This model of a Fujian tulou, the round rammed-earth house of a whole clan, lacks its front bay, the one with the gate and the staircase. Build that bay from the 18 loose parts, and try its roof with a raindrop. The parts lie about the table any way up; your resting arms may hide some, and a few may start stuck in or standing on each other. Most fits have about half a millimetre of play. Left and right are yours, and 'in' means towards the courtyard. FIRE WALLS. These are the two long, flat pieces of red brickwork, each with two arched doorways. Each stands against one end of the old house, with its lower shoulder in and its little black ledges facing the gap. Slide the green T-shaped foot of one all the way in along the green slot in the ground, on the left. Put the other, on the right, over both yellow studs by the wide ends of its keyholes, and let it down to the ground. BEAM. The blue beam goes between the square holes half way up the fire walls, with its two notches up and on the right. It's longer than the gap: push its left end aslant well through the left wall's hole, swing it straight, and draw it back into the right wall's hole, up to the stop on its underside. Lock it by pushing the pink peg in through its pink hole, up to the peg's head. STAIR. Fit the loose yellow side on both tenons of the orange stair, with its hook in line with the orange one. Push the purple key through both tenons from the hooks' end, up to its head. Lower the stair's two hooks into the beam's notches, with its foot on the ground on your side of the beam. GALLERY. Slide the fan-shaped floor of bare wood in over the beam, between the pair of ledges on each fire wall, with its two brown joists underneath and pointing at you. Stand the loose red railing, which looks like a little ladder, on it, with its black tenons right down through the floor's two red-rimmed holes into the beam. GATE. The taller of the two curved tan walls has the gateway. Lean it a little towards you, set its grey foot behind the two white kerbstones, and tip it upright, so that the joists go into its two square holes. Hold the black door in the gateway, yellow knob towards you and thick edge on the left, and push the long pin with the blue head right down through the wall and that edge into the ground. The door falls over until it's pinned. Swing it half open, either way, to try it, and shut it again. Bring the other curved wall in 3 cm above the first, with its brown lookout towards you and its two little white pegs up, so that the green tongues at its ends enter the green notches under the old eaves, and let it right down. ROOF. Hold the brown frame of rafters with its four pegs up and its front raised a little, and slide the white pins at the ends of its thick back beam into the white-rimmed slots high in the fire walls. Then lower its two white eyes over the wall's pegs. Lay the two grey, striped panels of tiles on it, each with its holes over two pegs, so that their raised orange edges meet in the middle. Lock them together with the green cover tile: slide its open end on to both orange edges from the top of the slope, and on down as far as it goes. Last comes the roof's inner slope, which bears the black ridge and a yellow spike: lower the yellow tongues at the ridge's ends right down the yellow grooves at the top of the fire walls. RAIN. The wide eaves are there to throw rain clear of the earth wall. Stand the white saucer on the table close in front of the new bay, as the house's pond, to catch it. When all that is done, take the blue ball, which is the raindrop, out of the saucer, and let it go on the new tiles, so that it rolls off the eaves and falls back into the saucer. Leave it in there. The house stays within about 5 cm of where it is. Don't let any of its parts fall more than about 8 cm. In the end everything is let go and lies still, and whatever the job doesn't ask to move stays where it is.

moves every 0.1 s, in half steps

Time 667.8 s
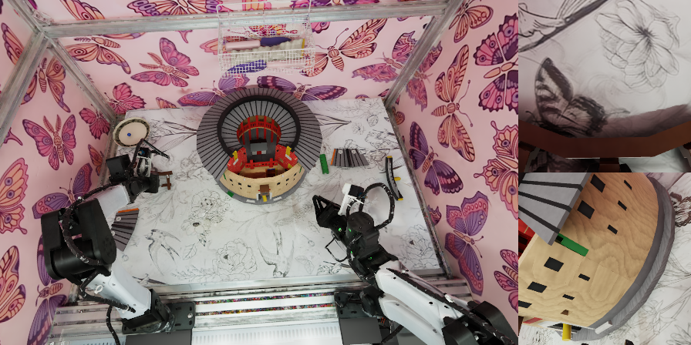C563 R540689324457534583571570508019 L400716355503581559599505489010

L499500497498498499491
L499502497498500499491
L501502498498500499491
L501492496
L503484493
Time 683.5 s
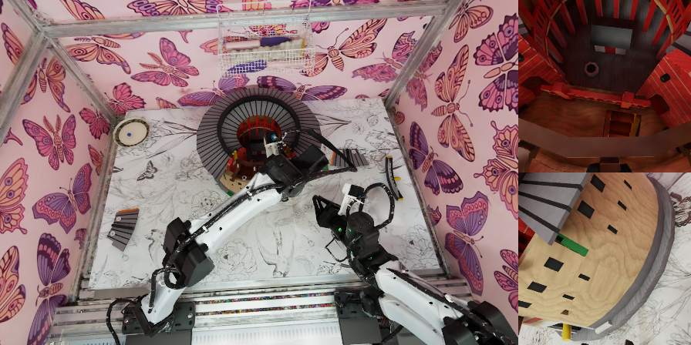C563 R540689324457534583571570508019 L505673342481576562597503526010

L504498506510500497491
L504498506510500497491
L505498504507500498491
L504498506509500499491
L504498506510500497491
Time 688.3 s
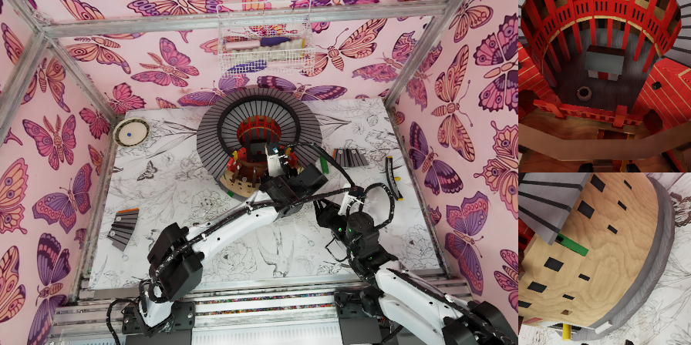C563 R540689324457534583571570508019 L506675343481560578597498526019

L497500497
L497500497
L497498497
L498492489499500502500
L498482482
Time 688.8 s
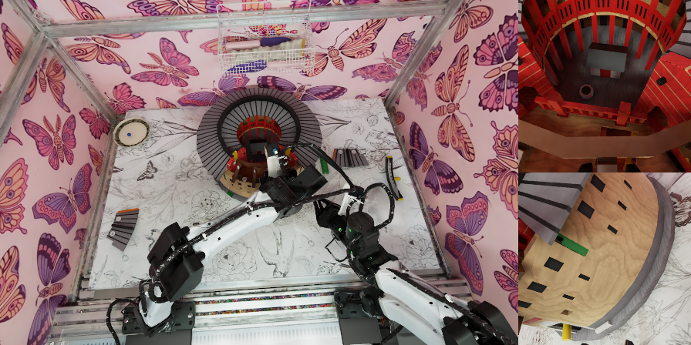C563 R540689324457534583571570508019 L506676342480560577597499526019

L499474474
L503466469
L509454459
L513442454
L510444461
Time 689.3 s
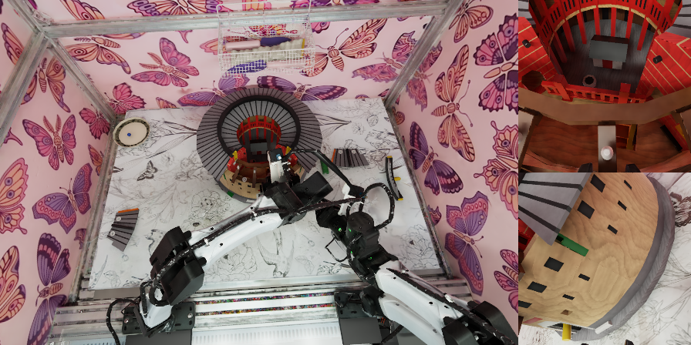C563 R540689324457534583571570508019 L507675337479561577597501526019

L502450477
L493460491
L493460495504500495500
L494460498504500495500
L494458498505500493500
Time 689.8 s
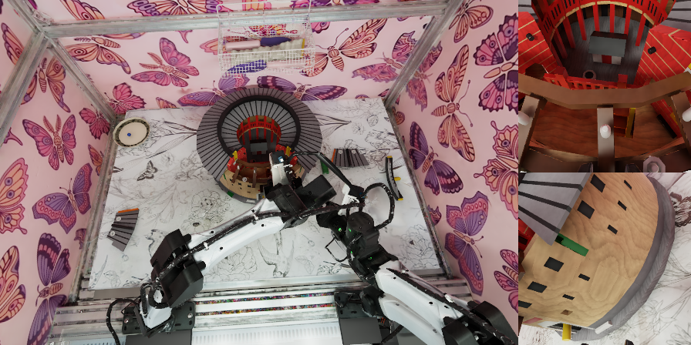C563 R540689324457534583571570508019 L508673335479561576597501526019

L496462499504500495500
L498472499
L500486500
hold
L500506500
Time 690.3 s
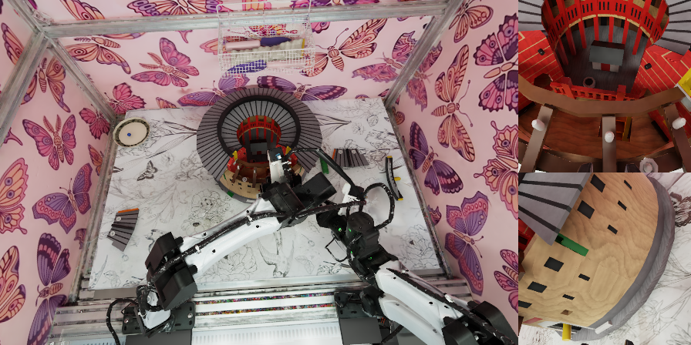C563 R540689324457534583571570508019 L507669334480560577597498526019

L502506501
L502504501
L502504501
L502504501
L501504503
L502504501
L502504501
L502504501
L476508489494492493500
L449514477489484485500
L424516463482478480500
L407514457479476477500
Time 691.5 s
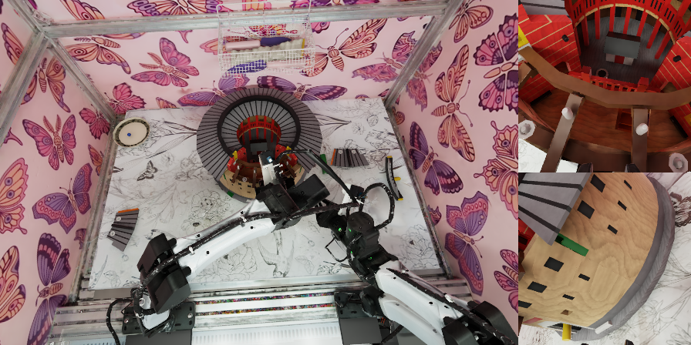C563 R540689324457534583571570508019 L501670332478564574595496532019

L414506461481476478500
L415512458479478477516
L419520455478478479516
L416526451475478480508
L414524455475478480500
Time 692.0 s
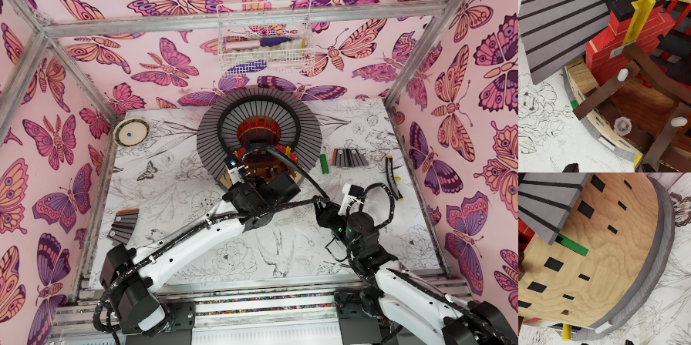C563 R540689324457534583571570508019 L484670326476573564588488547034

L412524454475480480500
L416526456475482480500
L418532463477482481500
L420540468478482479500
L424546474478484479500
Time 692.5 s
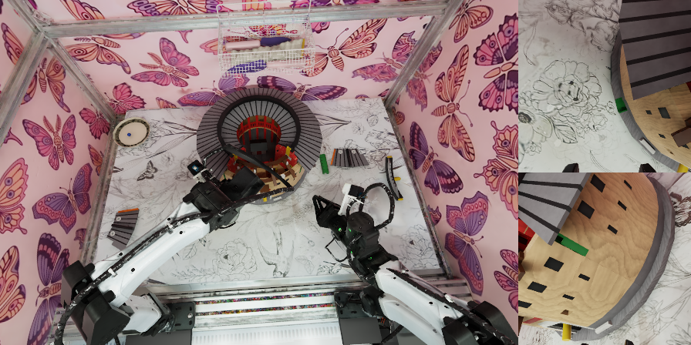C563 R540689324457534583571570508019 L465673321475581552578486560034

L427546477481484478500
L433542479481486478500
L434542477482488478500
L434542477481490478500
L432544477481490478500
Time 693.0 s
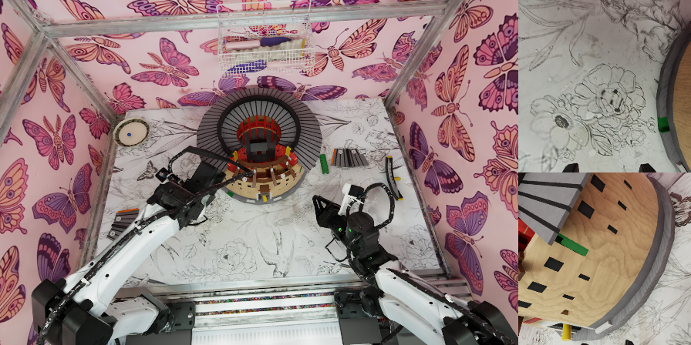C563 R540689324457534583571570508019 L447679319476588541567484573034

L433542479482490478500
L434544477482492478500
L436542478482492478500
L436542478482492478500
L463532484487498482500
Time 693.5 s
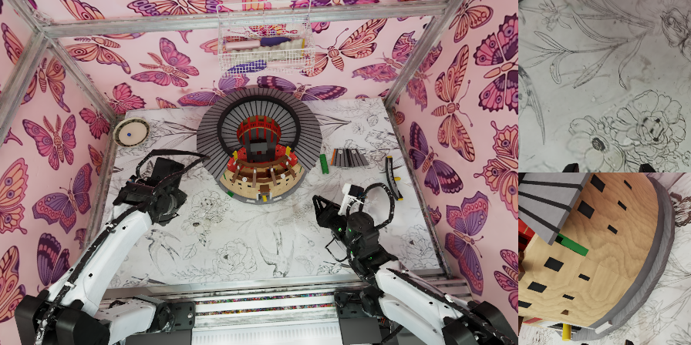C563 R540689324457534583571570508019 L429685317479594529554486583034

L466532483487498482500
L458534482488496481500
L439542479486490480500
L458536480487494482500
L464538482487498482500
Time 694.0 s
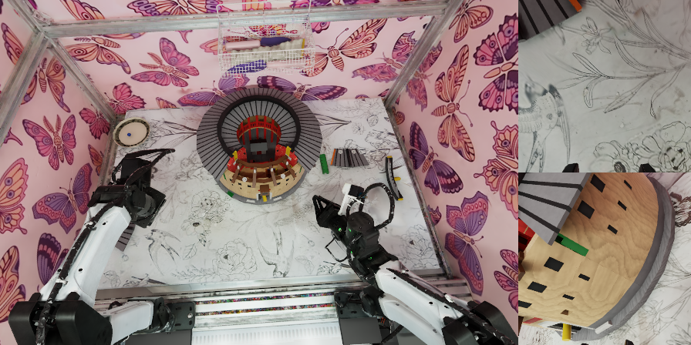C563 R540689324457534583571570508019 L417688315483596522545487588034

L460542483486496480500
L439548481482488478500
L460542483485492482500
L464538487488494481500
L459532489490494481500
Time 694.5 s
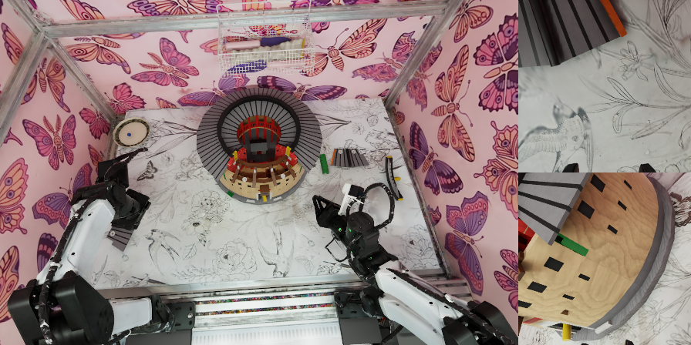C563 R540689324457534583571570508019 L404694311489599513536492593034

L440534488489486479500
L434534488488484481500
L446530490488486481500
L459526491490490481500
L473522492492492482500
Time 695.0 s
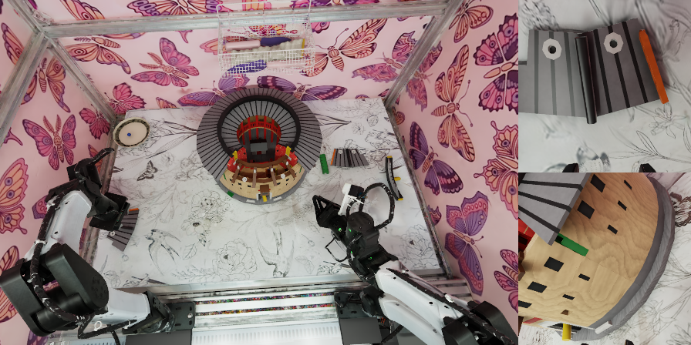C563 R540689324457534583571570508019 L389699310494600504522497597034

L482520491494494483500
L488518491495496485500
L493516491495496485500
L496516492497496486500
L498516493497496486500
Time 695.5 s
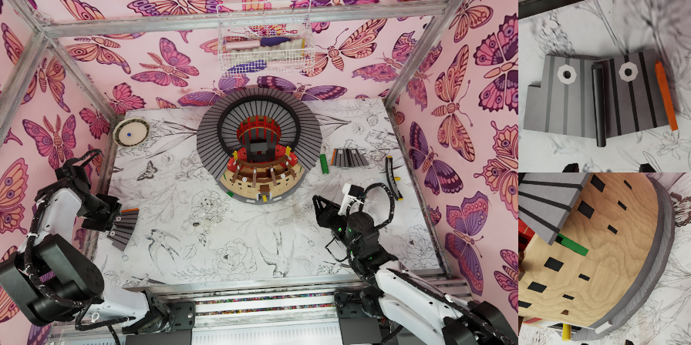C563 R540689324457534583571570508019 L383701309496600502518499598034

L498516493497498486500
L498514495497498486500
L498514495497496486500
L506512496497498486500
L511512493496500488500
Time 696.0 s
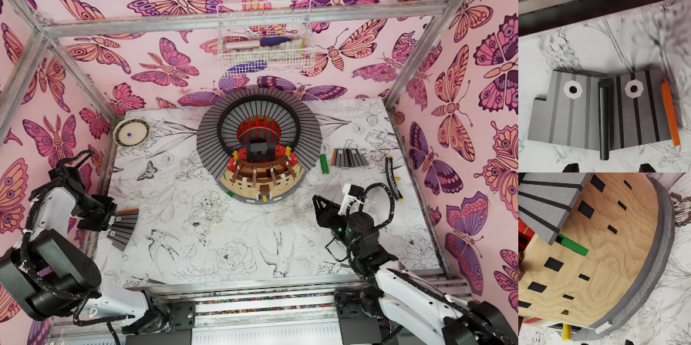C563 R540689324457534583571570508019 L380702309498600501515500599034

L517510496498500489500
L517510496498500489500
L517510496498500489500
L517510496498500489500
L512510496499500491500
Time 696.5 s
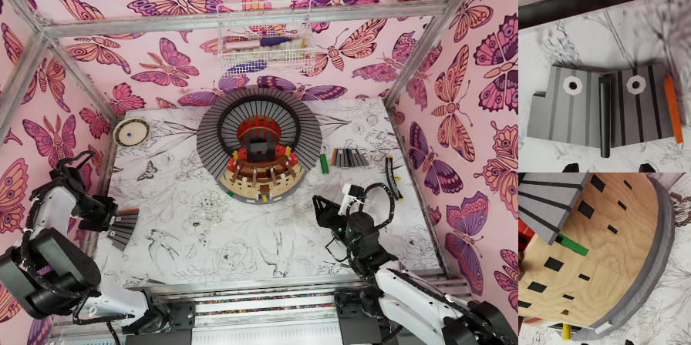C563 R540689324457534583571570508019 L381702309501600500516500599034

L510506497500500494500
L505504498
L504504495
L502504494
L502502494
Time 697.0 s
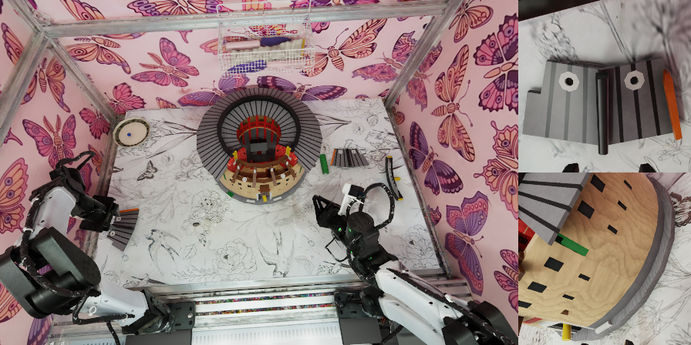C563 R540689324457534583571570508019 L382703309503600501515499599034

L502504494
L502504494
L501502496
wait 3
L497514503
L495528507500500504500
L495542507
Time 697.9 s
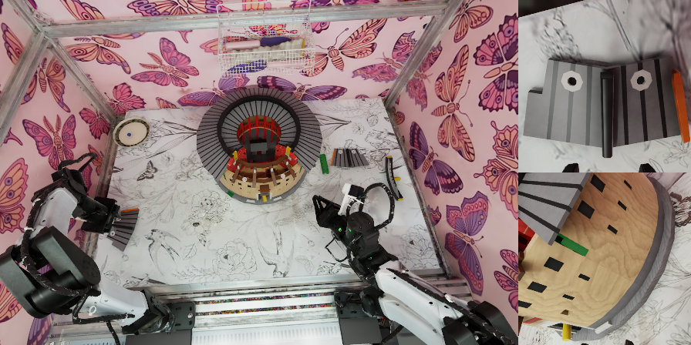C563 R540689324457534583571570508019 L383705308504600499516500599034

L495550509
L494544511
L491536512502502505500
L491528512
L492524510
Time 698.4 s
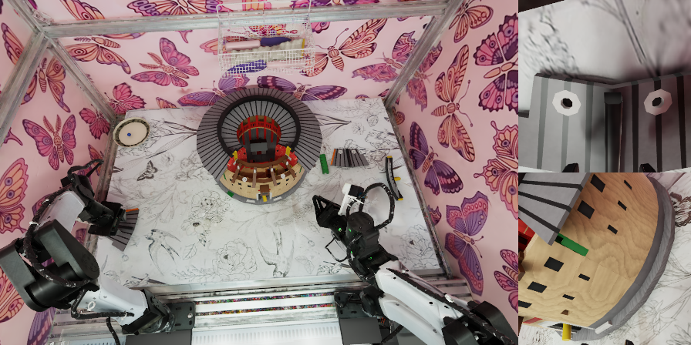C563 R540689324457534583571570508019 L383712307504600499516501599034

L495522507
L495518507
L495514507501500503500
L495512507
L495510507
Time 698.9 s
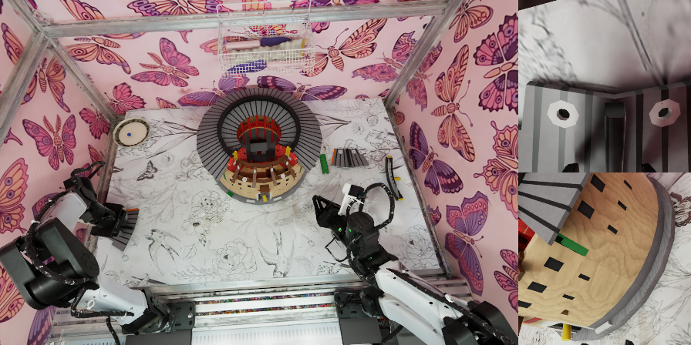C563 R540689324457534583571570508019 L383715307504600499516500599034

L495508507
L496506505
L496506505
L496506505
L496504505
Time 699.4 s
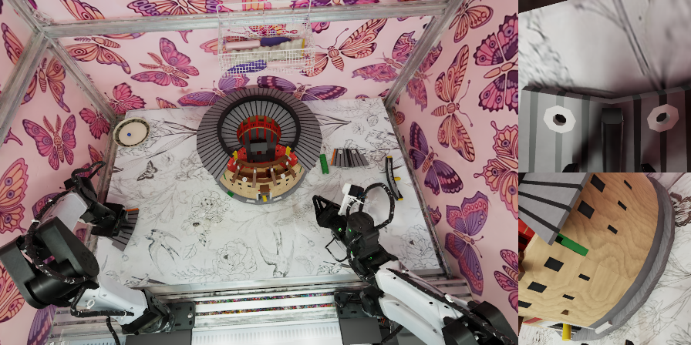C563 R540689324457534583571570508019 L383715308504600499516500599034

L499502504499502502466
L499500502499500502466
L497500501499500502487
L497500501499500502493
L497500501499500502493
L497500501499500502492
L501488498
L501478496498500499492
L501462496
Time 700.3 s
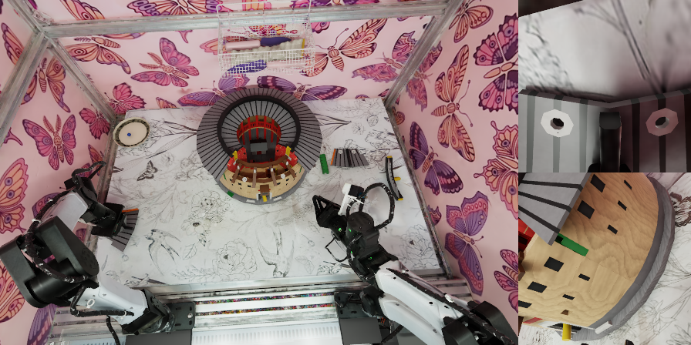C563 R540689324457534583571570508019 L383716307503600498516501599009

L501444498
L499430504
L498422506506500502492
L501434503506500502492
L504450500
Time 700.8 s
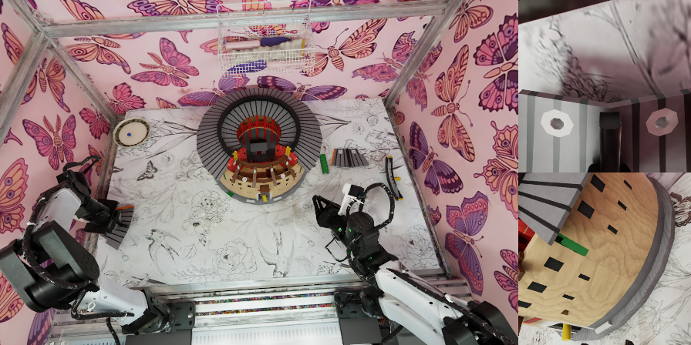C563 R540689324457534583571570508019 L382708308503600498516502599009

L504466500
L504472501
L502472505
L502472505
L500476506506500502492
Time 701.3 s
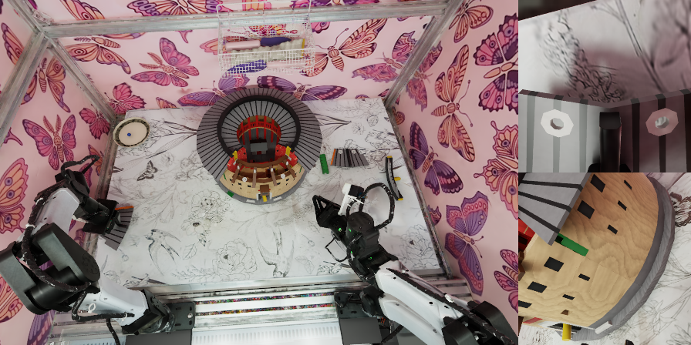C563 R540689324457534583571570508019 L382706307503600497516502599009

L500482504
L503492503
hold
hold
hold
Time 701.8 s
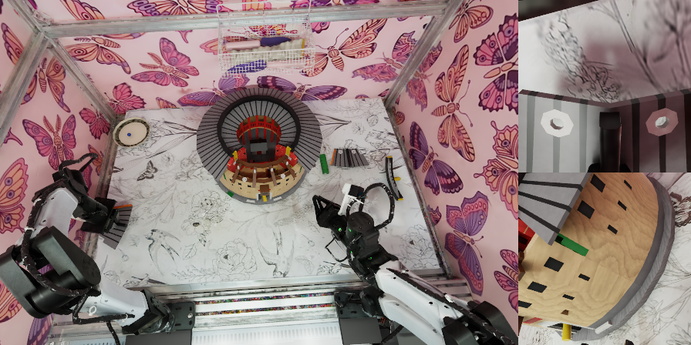C563 R540689324457534583571570508019 L382704308502600499516501599009

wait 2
L519492505502510501492
L538484508504518501492
L562472512505530504492
L576468507505536504492
L561480497499530502492
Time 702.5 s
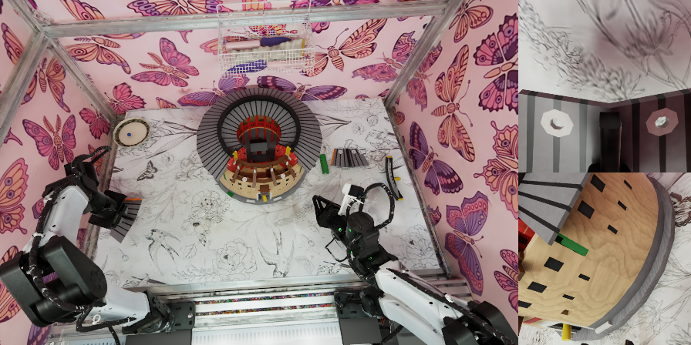C563 R540689324457534583571570508019 L392698312499600504530496595009

L560484493499530502492
L562484493499532502492
L559486492499530504492
L565478499500534504492
L565478499502534505492
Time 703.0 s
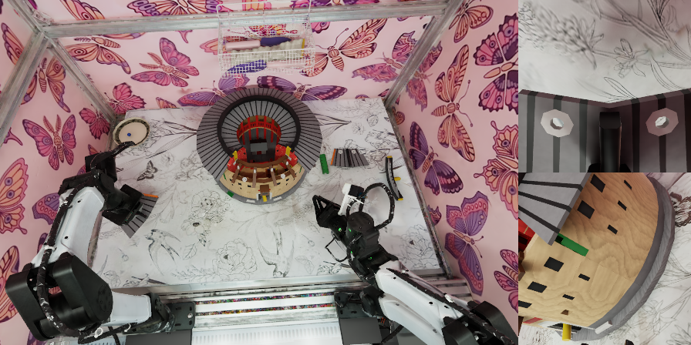C563 R540689324457534583571570508019 L405692314499600508549493587009

L555484495500530506492
L556480498502532507492
L558478500501532509492
L549480501501530509492
L553472507505532508492
